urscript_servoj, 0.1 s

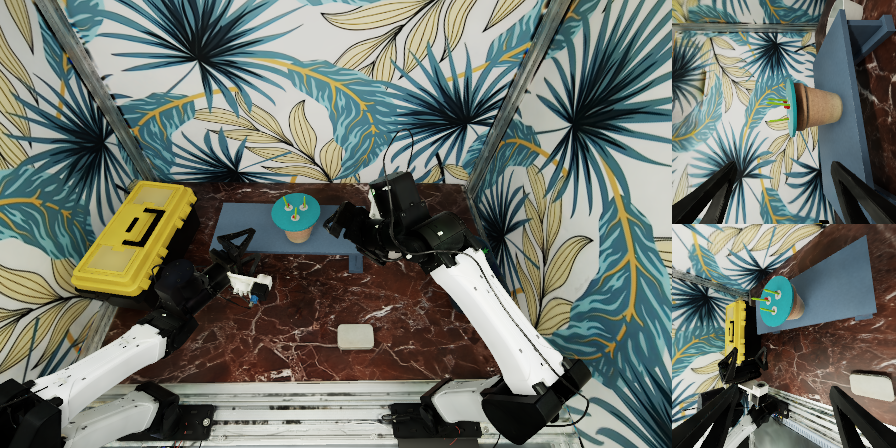R joints 32 77 94 -60 -11 54, 286 -90 342, 50 54 -68, -9 -75 -66, 90. L joints -24 62 26 33 12 91, 323 120 246, 80 -60 -5, -4 3 -100, 90. Camera -115 -56 882, 62 -2 -78, -1 -100 2
servoj([0.5582, 1.3447, 1.6446, -1.0496, -0.1895, 0.9359]) # right
rq_move(2) # right
servoj([-0.4256, 1.0745, 0.4551, 0.5763, 0.2075, 1.5889]) # left
rq_move(1) # left

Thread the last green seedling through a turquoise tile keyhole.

halt
